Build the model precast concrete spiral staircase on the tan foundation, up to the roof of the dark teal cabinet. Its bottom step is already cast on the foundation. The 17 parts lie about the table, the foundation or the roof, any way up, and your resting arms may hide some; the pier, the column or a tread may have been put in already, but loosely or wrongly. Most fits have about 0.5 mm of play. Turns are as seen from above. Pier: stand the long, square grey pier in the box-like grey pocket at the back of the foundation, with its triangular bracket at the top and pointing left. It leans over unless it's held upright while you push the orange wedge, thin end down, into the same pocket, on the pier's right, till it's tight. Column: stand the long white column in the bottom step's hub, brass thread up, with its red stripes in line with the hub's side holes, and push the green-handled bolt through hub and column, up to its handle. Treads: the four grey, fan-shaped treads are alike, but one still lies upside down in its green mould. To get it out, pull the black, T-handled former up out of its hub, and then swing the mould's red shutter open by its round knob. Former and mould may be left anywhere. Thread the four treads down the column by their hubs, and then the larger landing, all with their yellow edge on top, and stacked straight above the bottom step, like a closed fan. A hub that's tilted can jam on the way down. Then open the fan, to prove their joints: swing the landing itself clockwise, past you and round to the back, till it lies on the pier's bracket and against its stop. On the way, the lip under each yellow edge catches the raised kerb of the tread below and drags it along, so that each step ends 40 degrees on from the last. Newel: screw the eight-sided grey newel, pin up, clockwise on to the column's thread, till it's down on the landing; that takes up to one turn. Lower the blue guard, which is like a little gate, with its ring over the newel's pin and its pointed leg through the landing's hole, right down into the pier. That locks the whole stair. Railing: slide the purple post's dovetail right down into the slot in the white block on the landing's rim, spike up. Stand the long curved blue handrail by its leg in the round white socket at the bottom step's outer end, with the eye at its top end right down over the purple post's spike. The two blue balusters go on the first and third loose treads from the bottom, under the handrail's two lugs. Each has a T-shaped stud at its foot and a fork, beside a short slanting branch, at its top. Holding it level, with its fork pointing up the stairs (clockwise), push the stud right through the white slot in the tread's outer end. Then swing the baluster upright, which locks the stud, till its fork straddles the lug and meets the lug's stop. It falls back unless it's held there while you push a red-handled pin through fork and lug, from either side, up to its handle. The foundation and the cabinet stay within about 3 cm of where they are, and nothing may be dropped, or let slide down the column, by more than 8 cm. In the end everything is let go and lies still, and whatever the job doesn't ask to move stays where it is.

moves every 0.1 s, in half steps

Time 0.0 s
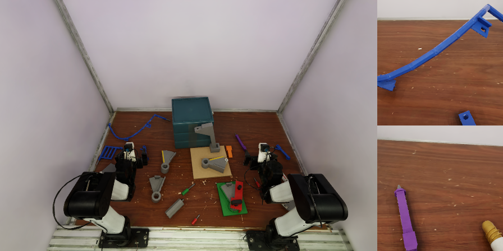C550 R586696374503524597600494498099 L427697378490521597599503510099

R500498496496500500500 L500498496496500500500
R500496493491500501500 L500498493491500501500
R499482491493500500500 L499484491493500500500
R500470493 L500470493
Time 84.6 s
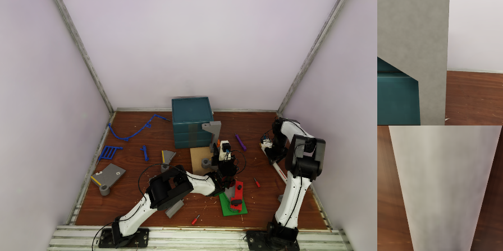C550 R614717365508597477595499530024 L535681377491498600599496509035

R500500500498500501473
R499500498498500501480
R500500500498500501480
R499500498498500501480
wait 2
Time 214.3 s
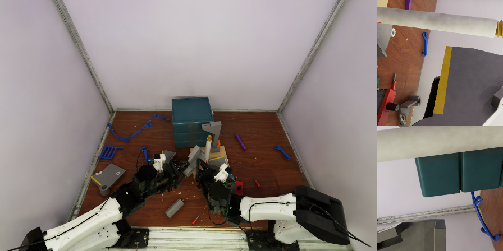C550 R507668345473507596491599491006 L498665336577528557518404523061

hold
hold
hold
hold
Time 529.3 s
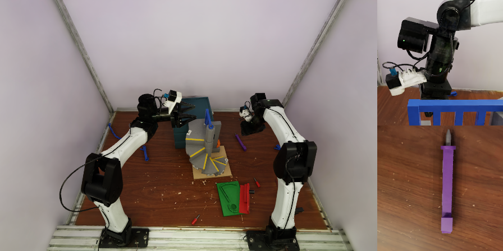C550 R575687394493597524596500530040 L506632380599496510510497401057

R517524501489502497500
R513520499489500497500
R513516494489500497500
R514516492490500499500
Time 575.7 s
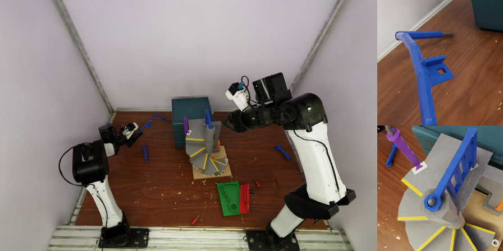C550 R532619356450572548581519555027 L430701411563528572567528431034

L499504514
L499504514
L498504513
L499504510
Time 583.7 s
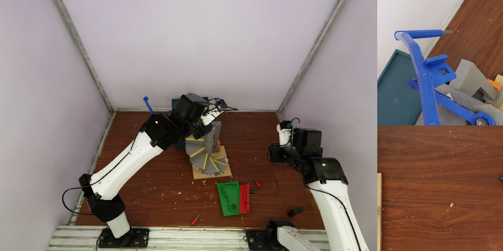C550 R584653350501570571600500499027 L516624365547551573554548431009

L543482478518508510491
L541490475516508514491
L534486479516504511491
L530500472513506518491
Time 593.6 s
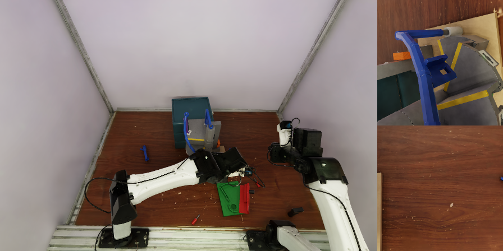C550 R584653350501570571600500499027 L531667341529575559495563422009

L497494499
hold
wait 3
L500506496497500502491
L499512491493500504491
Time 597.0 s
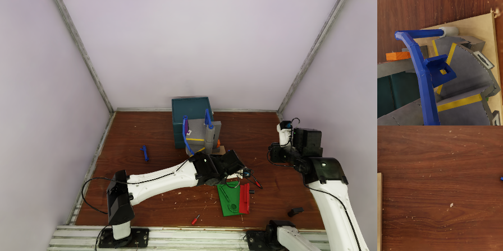C550 R584653350501570571600500499027 L530671341530575559496563422009

L500510500
L499512498
L499510498
L497508499
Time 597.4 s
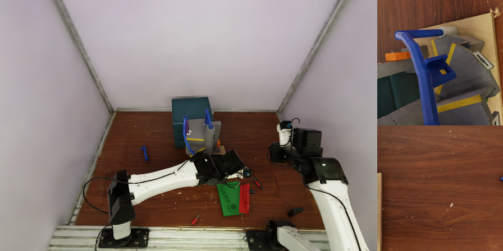C550 R584653350501570571600500499027 L530671341529575559496562422009

L497508499
L497508499
L497508499
L497508499
L497508499
L499508498
L499508498
L499506498
L497506499
L497506499
L497506499
L499506498
L499506498500500500523
L499506498500500500523
L500504500500500500518
L507488503502500492500
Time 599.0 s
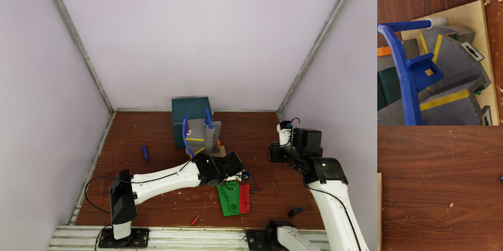C550 R584653350501570571600500499027 L529675340525578557492561421030

L509476504504500488500
L511476503504500488500
L511476503503500489500
L507478503503500489500
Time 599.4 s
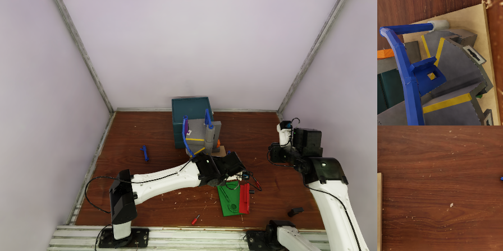C550 R584653350501570571600500499027 L529675340526577558493561421031

L504480502502500492500
L503480501502500492500
L501486497
L499492498
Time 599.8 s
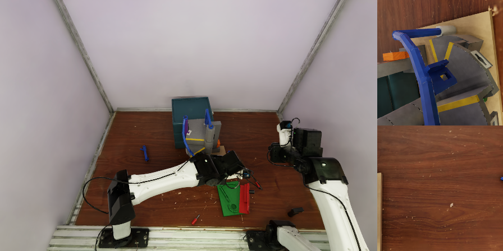C550 R584653350501570571600500499027 L530672341529575559495563422030

hold
L499506498
L499506498
L499506498
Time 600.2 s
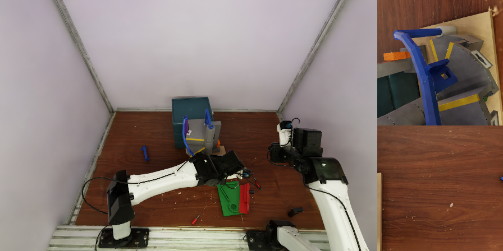C550 R584653350501570571600500499027 L530672340529576559495562422030

L500504500
hold
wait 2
R512516512493490497509 L489488486498498504500
R524530523490480495509 L478476471497498507500
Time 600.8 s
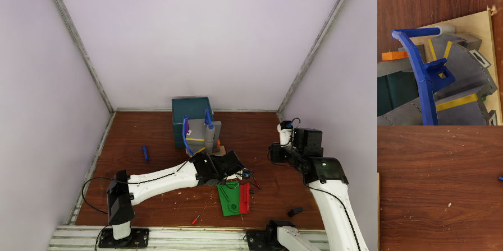C550 R586654350501571570600499499033 L529672340528576558495562421031

R540546534483476492505 L475462466499498506500
R540552541481472493500 L477448463
R541548543484470493500 L477442467
R542542545485472495500 L481446477
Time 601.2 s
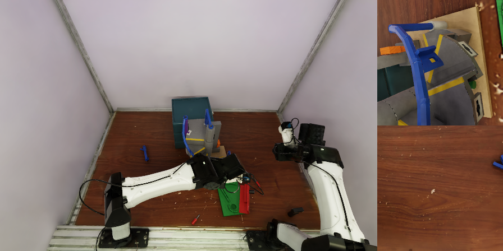C550 R596665354499581559600498505036 L528667334528577557494561421030

R545534547487472494500 L484456482503496498500
R546530549487474494500 L489462486
R549534545487474494500 L489474490
R549540542485476495500 L491476494
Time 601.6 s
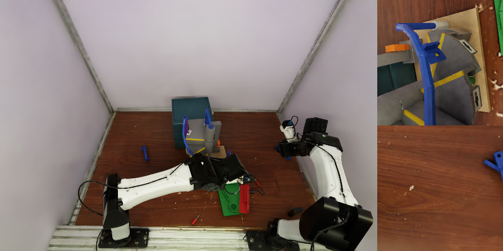C550 R606673361496587550599496514036 L527663332529577557495561421030

R549542538483476496500 L492484498
R549544538480476498500 L492486498
R550548535477476497500 L494484499
R547548530477476497500 L494484499
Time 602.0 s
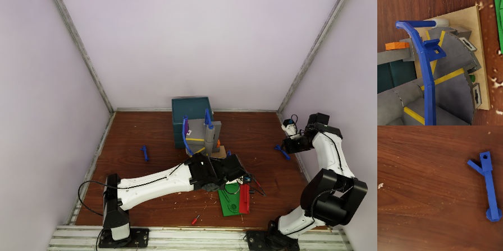C550 R616681368495591540597496522036 L526663332528577557495561421031

R547552527476478499500 L497486499
R549552526474478500500 L497492499
R550550524474480500500 L497496499
R530538507480486498500
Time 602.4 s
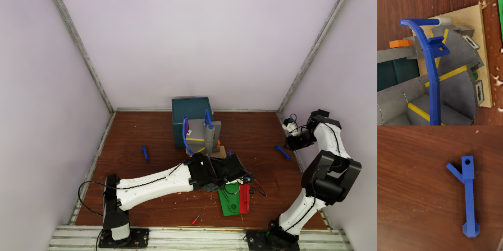C550 R625689375493595531595497530036 L526661332528576559495562422031

R522532501481488500500
R517526501484488501500
R524528509484490501500
R522532505484492501500
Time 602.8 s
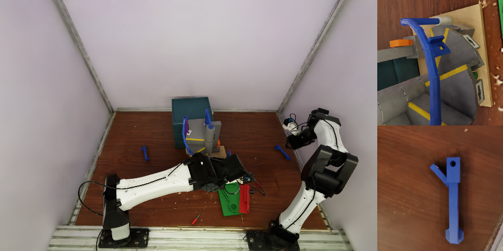C550 R629692378494596526594497534036 L526661332528576559495562422031

R515528498483492503500
R510522496488494503500
R508518498489494502500
R506518499490496504500
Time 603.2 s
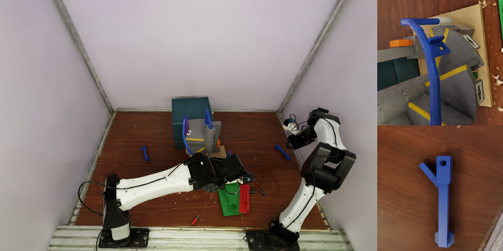C550 R632694379494597523593497536036 L526661332528576559495562422031

R508518502490496504500
R508520502490496504500
R504518495490496504500
R499516491490498504500
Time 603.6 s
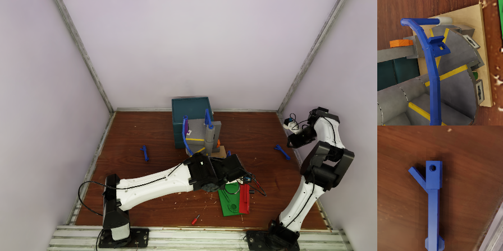C550 R634695381494597523593497536036 L526661332528576559495562422031

R495512489491498505500
R496512490491498505500
R495512491493498504500
R495512491493498504500
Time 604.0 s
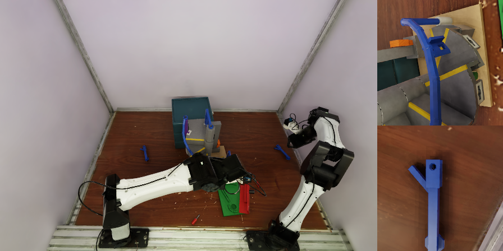C550 R634695381494597522593497537036 L526661332528576559495562422031

R495512491493498504500
R496508493495498503500
R498504497
hold
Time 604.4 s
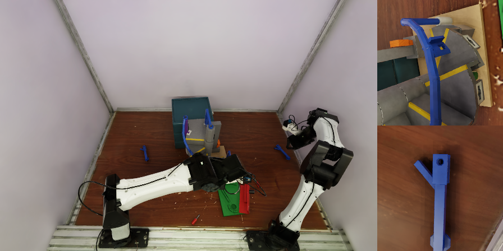C550 R633697380492598519593500537036 L526661332528576559495562422031

hold
hold
hold
R501496502
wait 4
R503508517517500501500
R508518533533498503500
R505536527541500505500
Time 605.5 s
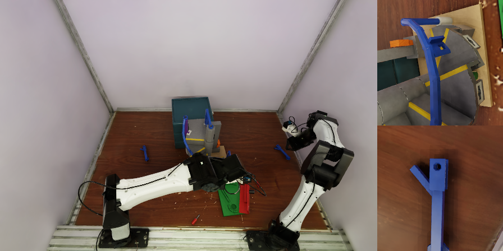C550 R633702380490597523593501537036 L526661332528576559495562422031

R505536523546500507500
R499528529540500504500
R498518539533498501500
R496512543525498499500
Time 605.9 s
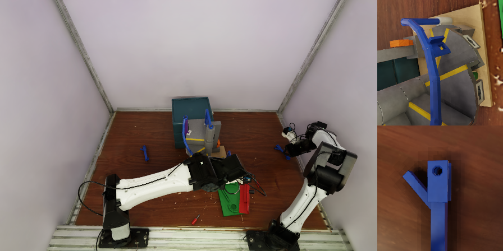C550 R633710380487593534593500536036 L526661332528576559495562422031

R491506531518498498500
R488512522510498501500
R486518516507500503500
R484522512
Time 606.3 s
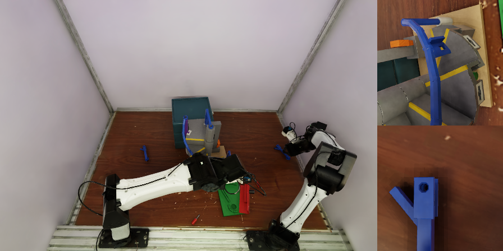C550 R635711383489591539593496536036 L526661332528576559495562422031

R480528510
R479532508499500506500
R476536507497500507500
R478538506497500507500
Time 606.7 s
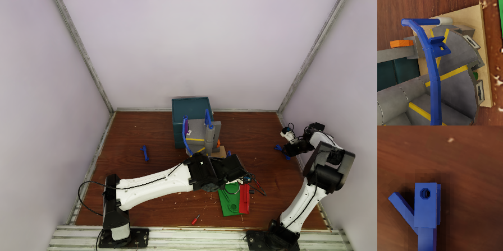C550 R634713383488592538593497536036 L526661332528576559495562422031

R480530505499500506500
R482522504
R483520503
R482518502
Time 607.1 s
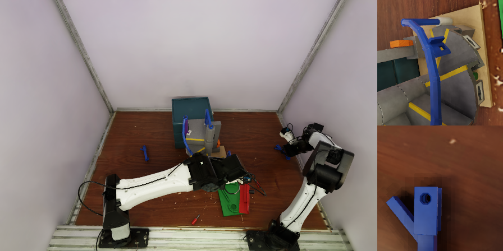C550 R634714384488591539593497537036 L526661332528576559495562422031

R482518502
R482518502499500506500
R484516501
R489510502
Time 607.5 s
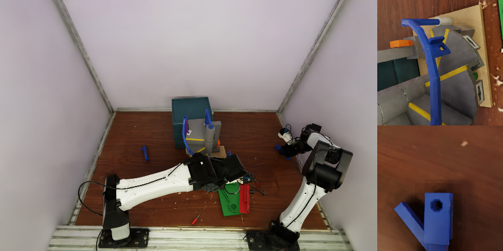C550 R632716384486592538593499537036 L526661332528576559495562422031

R496504500
hold
hold
hold
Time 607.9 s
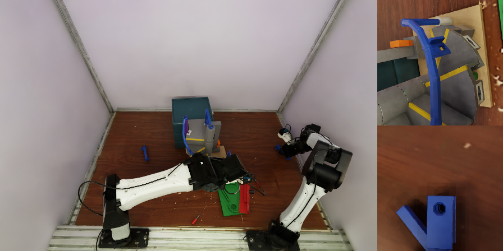C550 R631716384486591538593499536036 L526661332528576559495562422031

hold
R500500500498500501465
R500500500500500500465
R500500500500500500486
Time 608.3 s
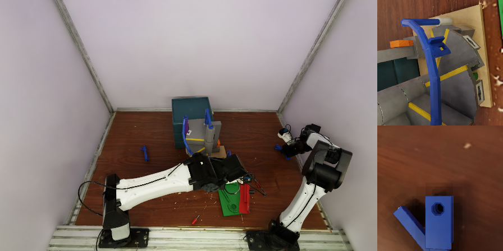C550 R631716384486591538593499536010 L526661332528576559495562422031

R502500499500500500491
R502500499500500500491
R499500498500500500491
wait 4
R498480497 L488494500497498495500
R496458493 L476486499491494489500
R484432486509500495491 L465482496489492486500
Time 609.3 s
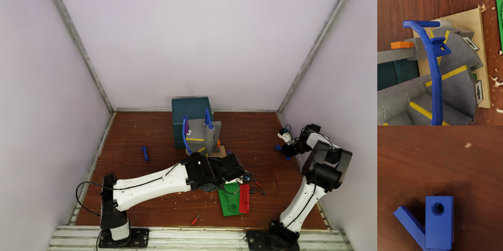C550 R631716383485592538593500536010 L525658331531576557498561421031

R474406481516500488491 L458484493487490487500
R478408488519500486491 L466502498489490493500
R473408491525500483491 L472512501489490497500
R470422486526500482491 L471520499488492500500
